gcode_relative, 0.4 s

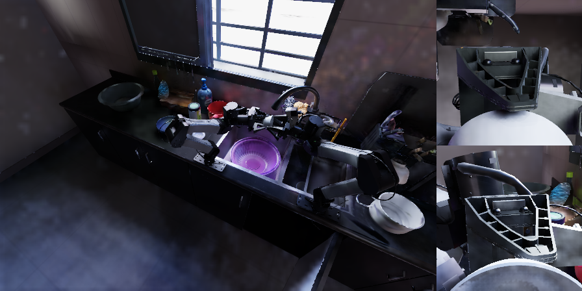R 157 34 504, -1 100 7, 100 1 -1, 92. L 170 63 496, 26 -96 13, 1 14 99, 66. Camera -573 -56 1068, 61 33 -73, 47 -88 -1

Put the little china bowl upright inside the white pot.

T1 G91 G1 X2.1 Y0.9 Z-6.3 A-0.9 B0.1 C-0.3 S91.9
T2 G91 G1 X0.0 Y0.0 Z0.0 A0.0 B0.0 C0.0 S60.0
